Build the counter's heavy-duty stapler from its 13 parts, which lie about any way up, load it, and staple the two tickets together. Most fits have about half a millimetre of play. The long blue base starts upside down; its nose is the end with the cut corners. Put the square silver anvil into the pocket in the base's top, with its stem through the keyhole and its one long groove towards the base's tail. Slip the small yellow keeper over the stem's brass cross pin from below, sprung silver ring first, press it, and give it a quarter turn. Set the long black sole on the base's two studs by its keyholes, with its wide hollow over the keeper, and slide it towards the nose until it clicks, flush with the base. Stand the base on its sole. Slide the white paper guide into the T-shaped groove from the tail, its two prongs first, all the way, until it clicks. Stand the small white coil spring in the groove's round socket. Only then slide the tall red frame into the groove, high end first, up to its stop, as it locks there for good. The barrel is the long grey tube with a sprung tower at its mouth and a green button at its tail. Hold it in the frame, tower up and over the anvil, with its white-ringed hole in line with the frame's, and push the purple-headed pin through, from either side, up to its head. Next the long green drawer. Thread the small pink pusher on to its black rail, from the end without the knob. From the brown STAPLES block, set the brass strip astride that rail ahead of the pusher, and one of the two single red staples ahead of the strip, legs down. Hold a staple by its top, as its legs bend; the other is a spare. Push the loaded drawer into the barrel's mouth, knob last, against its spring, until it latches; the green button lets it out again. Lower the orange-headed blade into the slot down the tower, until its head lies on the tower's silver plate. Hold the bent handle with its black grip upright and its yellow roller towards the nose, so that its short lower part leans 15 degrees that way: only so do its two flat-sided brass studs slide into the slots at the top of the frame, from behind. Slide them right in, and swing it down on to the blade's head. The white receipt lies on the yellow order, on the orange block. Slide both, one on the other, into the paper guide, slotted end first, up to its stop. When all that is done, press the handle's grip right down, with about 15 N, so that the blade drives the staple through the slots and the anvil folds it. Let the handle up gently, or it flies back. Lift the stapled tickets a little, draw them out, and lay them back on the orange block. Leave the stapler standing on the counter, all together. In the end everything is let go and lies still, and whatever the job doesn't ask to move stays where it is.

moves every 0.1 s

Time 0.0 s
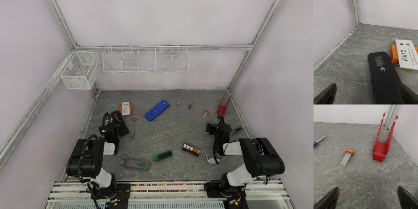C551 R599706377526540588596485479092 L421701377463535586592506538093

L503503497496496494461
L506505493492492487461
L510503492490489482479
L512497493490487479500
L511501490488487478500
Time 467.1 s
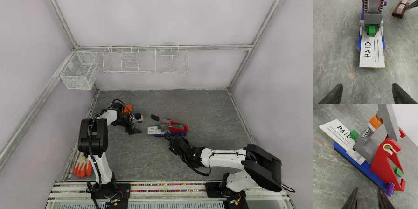C551 R524701348477556580571453553030 L474705369580560506506502400074

L512513493501503491500
L515508493499502492500
L516503494499501492500
L516501494497500492500
L514502491496500492500
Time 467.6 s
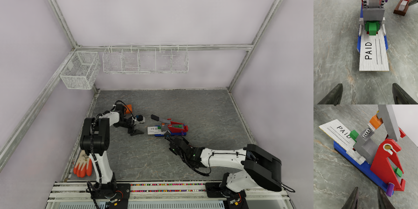C551 R524701348477556580571453553030 L477708369581559507505504400074

L513503490496500493500
L513503489496501493500
L513502489496502493500
L510501490497502493500
L507501490497501493500
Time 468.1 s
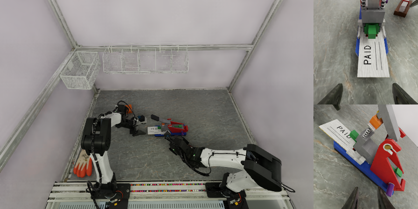C551 R524701348477556580571453553030 L480709369581558506505504400074

L506500490496501493500
L505500489496501493500
L505499490496501493500
L505499490496501493500
L505499491497501494500
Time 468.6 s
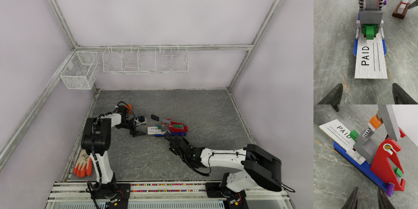C551 R524701348477556580571453553030 L480710368583556505505501400074

L504499494498501496500
L502499497
hold
hold
hold
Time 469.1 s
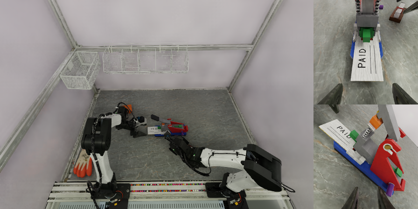C551 R524701348477556580571453553030 L481709367584553504505500400074

hold
L505503502500500500500
L509506503500500499500
L510507504
L510507503
L508505504
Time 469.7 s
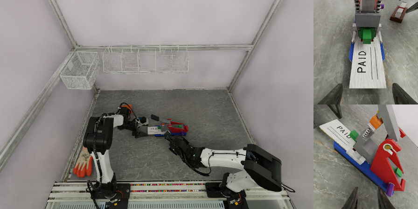C551 R524701348477556580571453553030 L484712367585553503504499400074

L508504503
L507504502
L507505500
L506505500
L504504501
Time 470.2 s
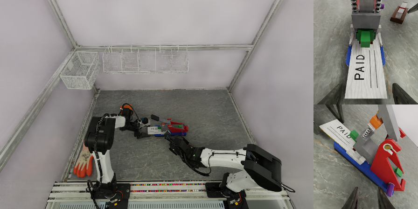C551 R524701348477556580571453553030 L487713366585552503504499400074

L502502503
L500501503
L500501502
L500501502
hold
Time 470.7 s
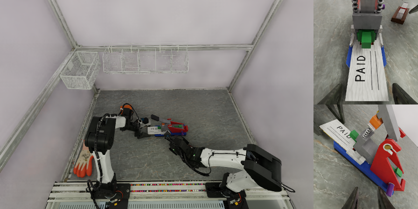C551 R524701348477556580571453553030 L487713367585552503504499400074

hold
hold
hold
L499502500500500501495
L499502500500500501495
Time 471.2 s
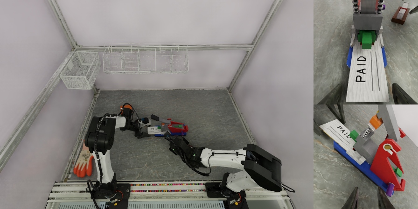C551 R524701348477556580571453553030 L488713367585552503504500400072

L499502500500500501495
L499501500500500501494
L499501500500500501495
L499501500500500501494
L499501500500500501494
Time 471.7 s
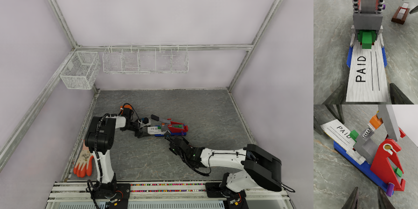C551 R524701348477556580571453553030 L488713367585552504504500400065

L499501500500500501494
L499501500500500501494
L500501500500500501494
L500500500500500500494
L500500500500501500494
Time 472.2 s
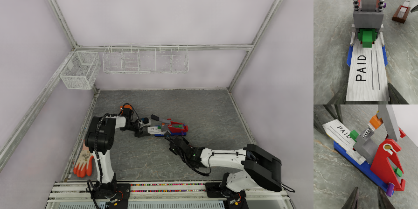C551 R524701348477556580571453553030 L487714367585553504505500400057

L500500500500501500494
L500499500500500500494
L500499500500500500495
L500500500500500500507
L500497499499500499500
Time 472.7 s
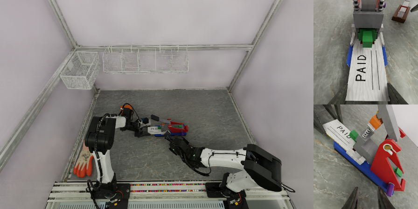C551 R524701348477556580571453553030 L487714367585553504504500400056

L501494498
L501492499
L501490500
L501490501
L501491500
L498491500
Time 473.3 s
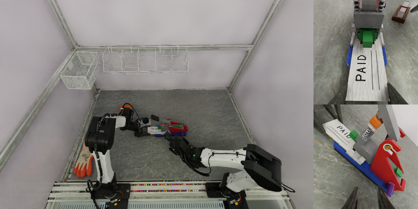C551 R524701348477556580571453553030 L487713367585553503504499400056

L494492500
L492491499
L491492497
L488491497
L486490497
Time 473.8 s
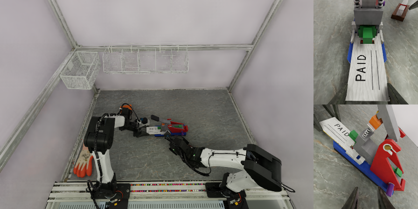C551 R524701348477556580571453553030 L485713367584554503504500400056

L483490497
L480489497
L477490498
L476491498
L480489500
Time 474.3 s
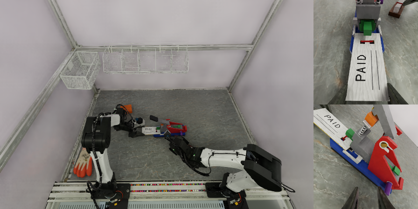C551 R524701348477556580571453553030 L477712366584554503504498400056

L484489500502500499500
L487491500
L489492500
L489492502
L489491505
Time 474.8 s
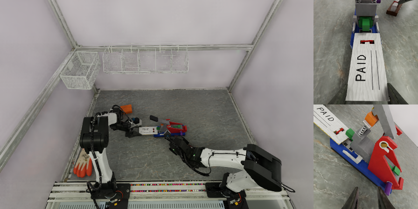C551 R524701348477556580571453553030 L473711365584554502503499400056

L489492505
L491494504
L493495503
L496496502
L497495503
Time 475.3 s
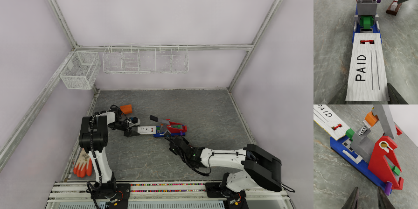C551 R524701348477556580571453553030 L471710366584554502503500400056

L497495503
L497495503
L498496503
L499496502
L500496502
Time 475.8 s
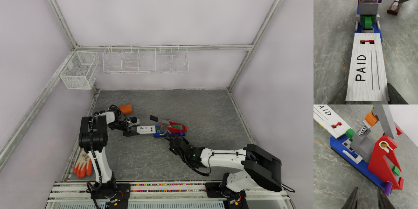C551 R524701348477556580571453553030 L470710366584554503504500400056

L501497501
L501497501
L501498500
L501498500
L501498500
L501498500
hold
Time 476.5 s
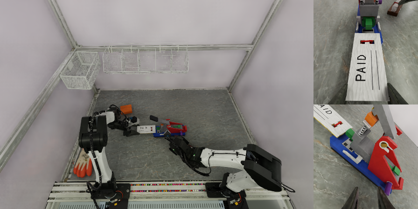C551 R524701348477556580571453553030 L470709366584553503504500400056

hold
hold
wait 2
L490499499
L480497499
L474496503500493501500
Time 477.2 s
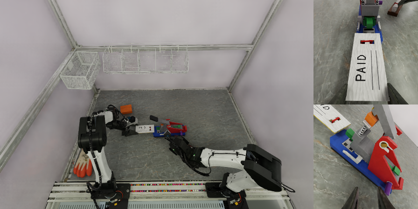C551 R524701348477556580571453553030 L466708367585553505506501400056

L475497506500487501500
L481499507499482501500
L484496510500478502500
L483492519503475502500
L481491526503473503500
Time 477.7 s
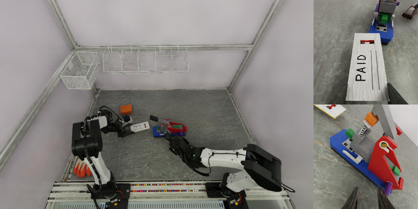C551 R524701348477556580571453553030 L460708367582553521526497404056

L480492531503472503500
L479493534503471504500
L480493536503470504500
L480491539504469505500
L479489541504468505500
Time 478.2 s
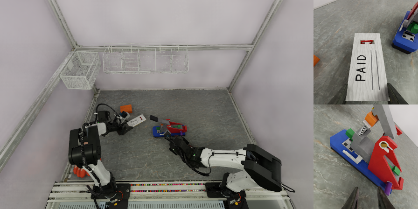C551 R524701348477556580571453553030 L454706376571553546558494419056

L479487542505468505500
L480486542506468504500
L480486542507467504500
L479485542507466504500
L478483543508465505500
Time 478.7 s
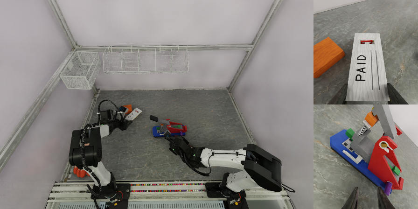C551 R524701348477556580571453553030 L450705386551556565581493442056

L477483542508465505500
L477483541508464504500
L476486539508464504500
L476487539508463504500
L476488538508463504500
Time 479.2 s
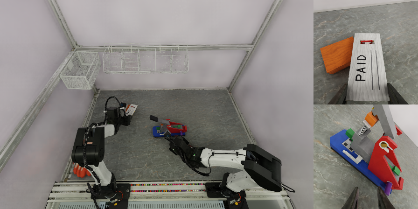C551 R524701348477556580571453553030 L447707394526560576596495472056

L476487537509463504500
L476486535511463504500
L476487532511463504500
L477488528512466504500
L479487525513469504500
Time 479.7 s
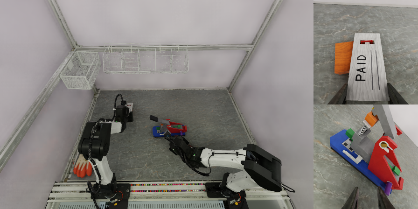C551 R524701348477556580571453553030 L445711401499562579600498504056

L482487521513477504500
L486487518513484504500
L489486516512489504500
L490488514511491504500
L492490512510492503500
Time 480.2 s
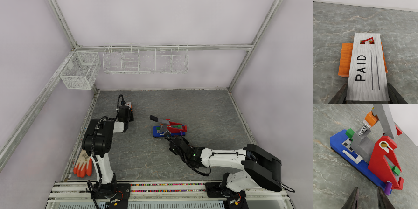C551 R524701348477556580571453553030 L443713403490559580599498514056

L492493510508493503500
L493495509507493503500
L493495508507493504500
L493495507507493504500
L493494506506494504500
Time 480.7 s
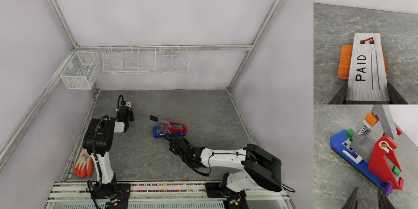C551 R524701348477556580571453553030 L443713404489558581599498514056

L493494506506494504500
L493494505505494504500
L493494505505494504500
L493494505505494503500
L493493504505495503500
